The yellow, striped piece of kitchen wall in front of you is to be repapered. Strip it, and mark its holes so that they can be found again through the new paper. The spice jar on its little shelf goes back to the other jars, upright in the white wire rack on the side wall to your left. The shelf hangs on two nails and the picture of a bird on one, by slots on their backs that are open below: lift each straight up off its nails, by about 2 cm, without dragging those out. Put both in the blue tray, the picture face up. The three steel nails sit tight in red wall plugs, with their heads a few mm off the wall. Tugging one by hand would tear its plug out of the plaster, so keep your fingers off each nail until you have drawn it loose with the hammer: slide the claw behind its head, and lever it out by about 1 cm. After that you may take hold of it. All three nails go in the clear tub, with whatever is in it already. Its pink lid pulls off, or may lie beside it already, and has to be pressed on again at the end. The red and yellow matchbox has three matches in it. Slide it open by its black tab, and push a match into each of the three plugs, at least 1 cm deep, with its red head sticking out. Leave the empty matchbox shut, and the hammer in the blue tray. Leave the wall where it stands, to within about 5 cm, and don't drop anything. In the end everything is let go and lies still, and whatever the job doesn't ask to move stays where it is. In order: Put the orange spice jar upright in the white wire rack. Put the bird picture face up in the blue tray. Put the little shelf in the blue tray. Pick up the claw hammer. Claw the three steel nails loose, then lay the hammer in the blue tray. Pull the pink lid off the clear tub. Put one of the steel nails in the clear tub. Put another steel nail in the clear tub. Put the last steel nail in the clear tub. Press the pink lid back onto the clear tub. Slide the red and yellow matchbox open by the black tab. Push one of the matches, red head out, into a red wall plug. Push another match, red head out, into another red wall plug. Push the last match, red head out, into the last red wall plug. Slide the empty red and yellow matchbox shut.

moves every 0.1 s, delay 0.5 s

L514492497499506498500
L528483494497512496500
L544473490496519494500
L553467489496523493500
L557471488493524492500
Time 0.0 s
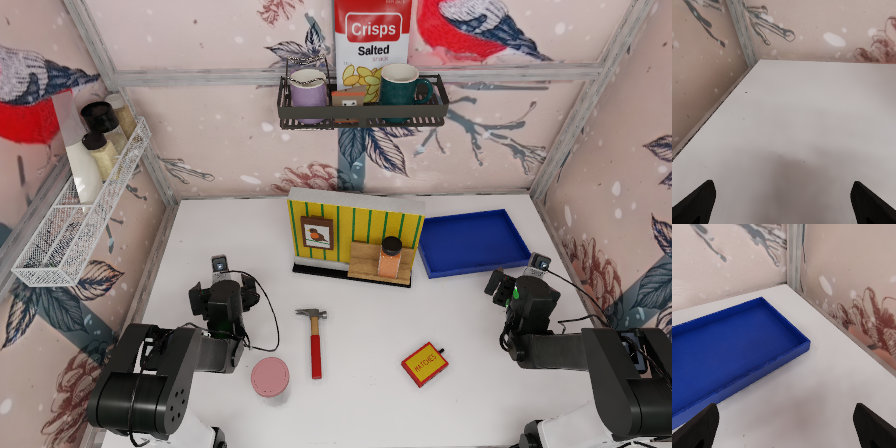C550 R609698378538535586591504458096 L430699376464536586593514533096

L558475487490525492500
L562480484489523493500
L566482482489521493500
L570489481491515495500
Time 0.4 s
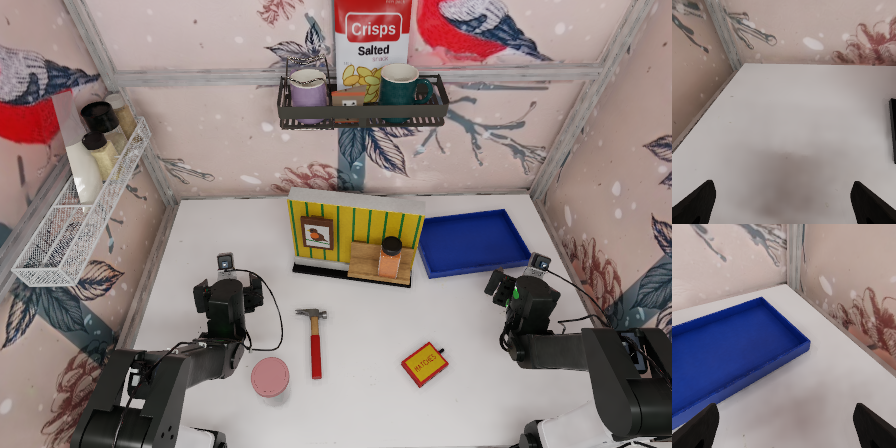C550 R609698378538535586591504458096 L438693374476537590597512521096

L569493482493508497500
L566495484495501498500
L561497489496496500500
L557495492498492500500
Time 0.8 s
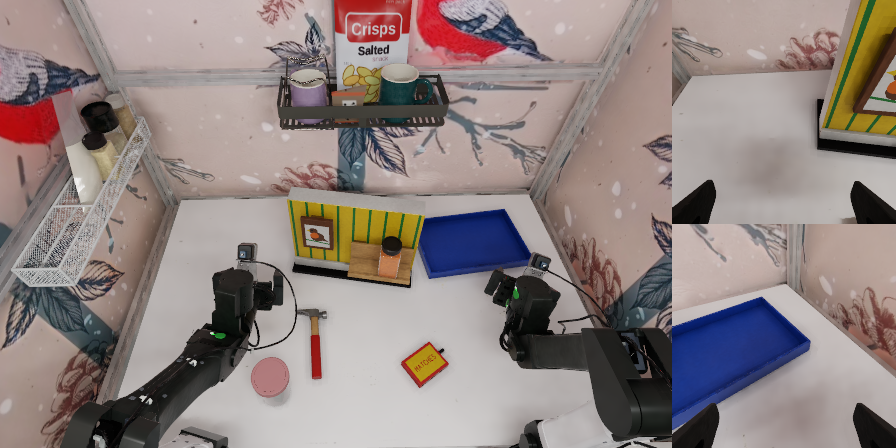C550 R609698378538535586591504458096 L457682371501542591600505496096

L555492493499491499500
L555490493500490499500
L556490493500490499500
L555494504500491500500
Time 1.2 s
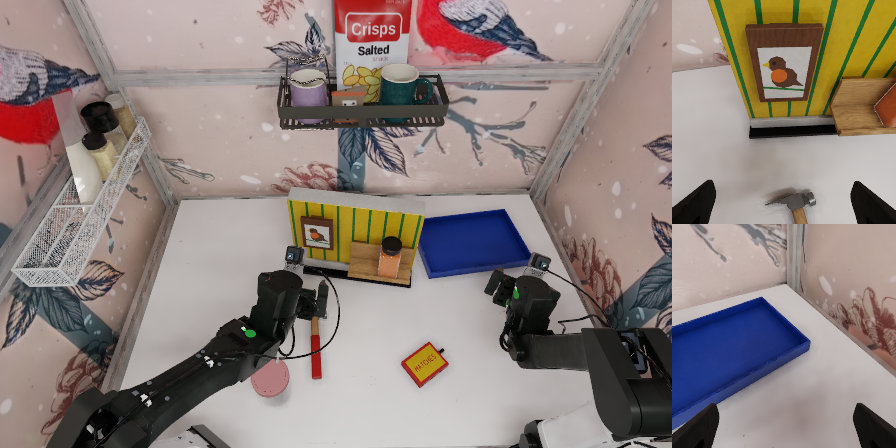C550 R609698378538535586591504458096 L484681364519549585597502478096

L553498515500492500500
L539502525501492500500
L528503530501493501500
L513500520501495501500
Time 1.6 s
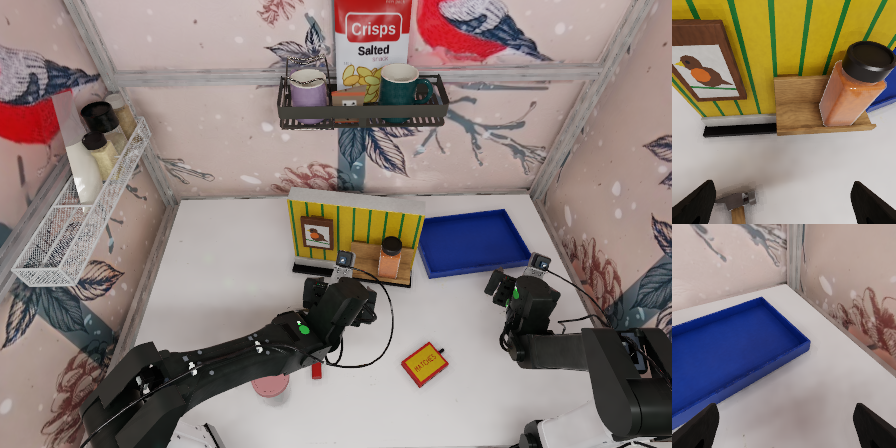C550 R609698378538535586591504458096 L507680361518551584597502478096

L503496513501496500500
L496495507501496500500
L496494505502496500500
L496494505502497500500
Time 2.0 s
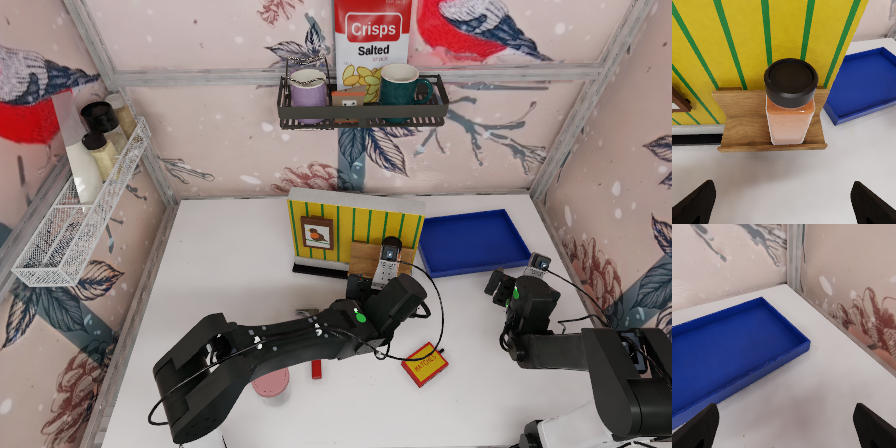C550 R609698378538535586591504458096 L527681365516552584598501481096

L497494505502497500500
L497494505502497500500
L497494505502497500500
L497494505502497500500
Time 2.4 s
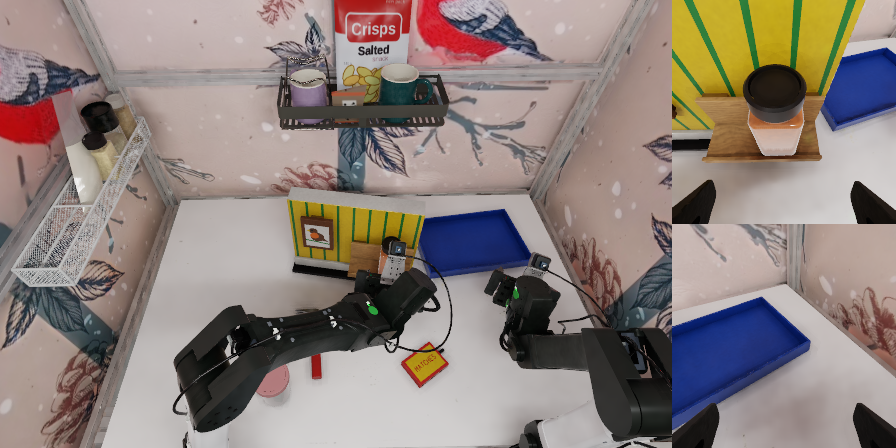C550 R609698378538535586591504458096 L529682368515553584598502482096

L497494505502497500500
L497494505502497500500
L497494504
L498496503
L498499502
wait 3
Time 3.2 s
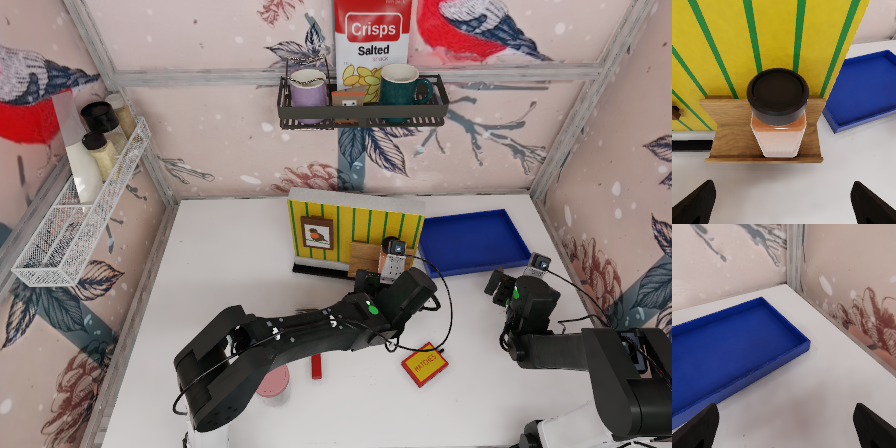C550 R609698378538535586591504458096 L529681368513552584599502483096

L501504515
L504506530
L505509537
L508511535
L511508527499504500500
L515505524500505499500
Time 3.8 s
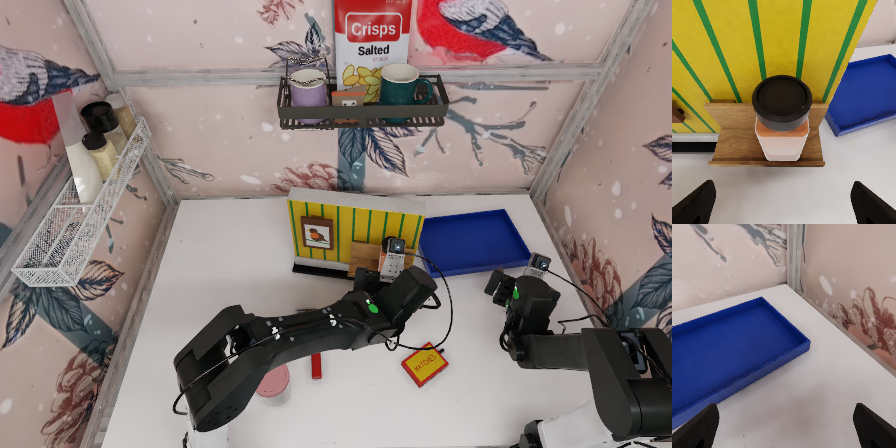C550 R609698378538535586591504458096 L529681369512551585599502484096

L513502515500506499500
L510502507500505499500
L508502501500505499460
L509501500500504499460
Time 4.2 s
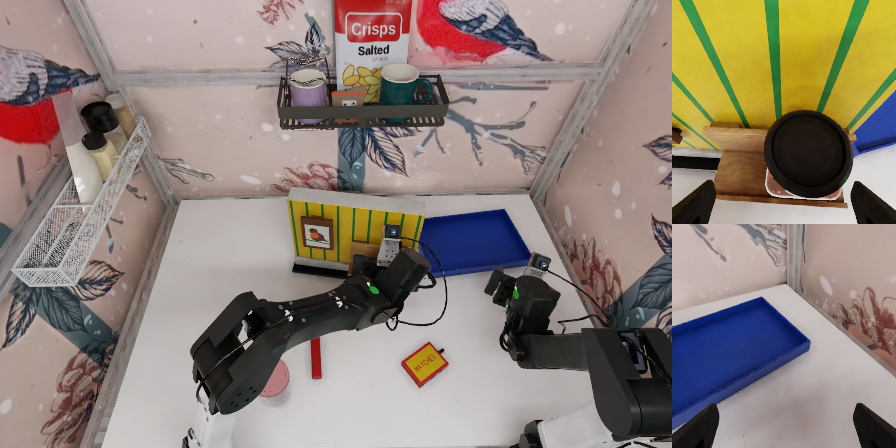C550 R609698378538535586591504458096 L527683381508552585599503489096

L508501500500504499460
L507502499500504500473
L506503499500503501483
L506503499500503501485
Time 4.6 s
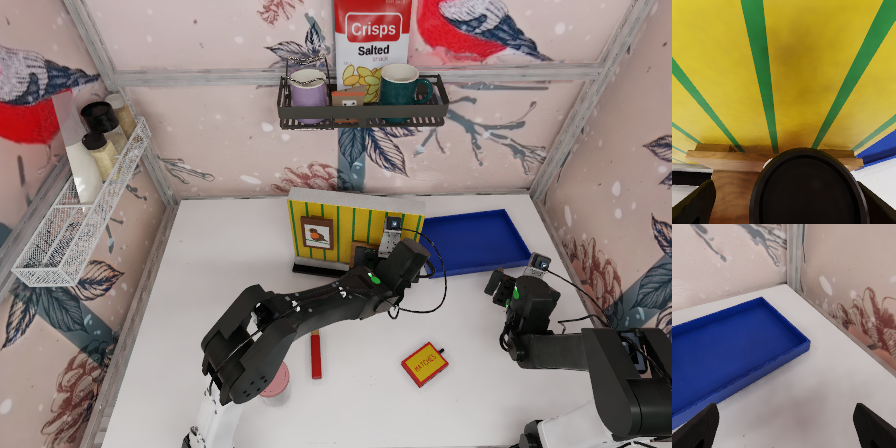C550 R609698378538535586591504458096 L528684386509552585599502488086

L506503499500503500485
L506503499500503500485
L506503499500503500490
L506503499500503500490
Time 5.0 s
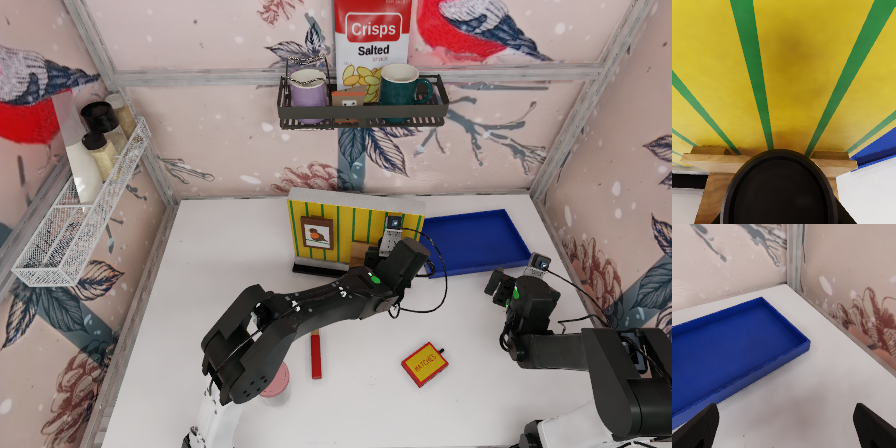C550 R609698378538535586591504458096 L529684386510551585599501488046

L506503499500503500490
L505503499500503500490
L505503499
L504503499
L504503499
L504503499
L504503498
L503503499
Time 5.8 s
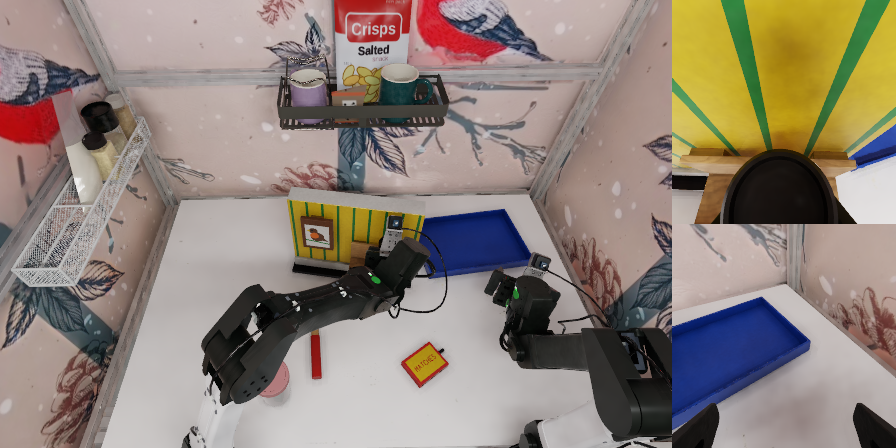C550 R609698378538535586591504458096 L530684386511551585599502486046

L503503499
L503503499
L503503498
L503503499
L503503499
L502503499
L503503499
L503503499
L503503499
L502503499
L502503499
L502503499
L502503499
L502503498
L502503498
R485493494501498499500 L501489498
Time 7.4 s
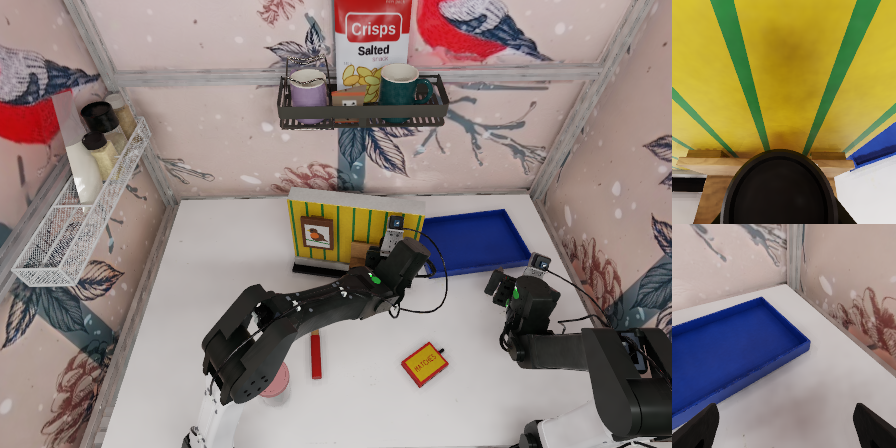C550 R609698378538535586591504458096 L530684386511551585599502486046

R470486488502495499500 L501475498
R452476480504492498500 L501459498
R445470476505492497500 L500445498
R445471473504493497500 L497436497
R448476471503495496500 L493433493
R451479469502497496500 L480432481
R452479470502497495500 L470429469
R450477477503499496500 L457427460502497498490
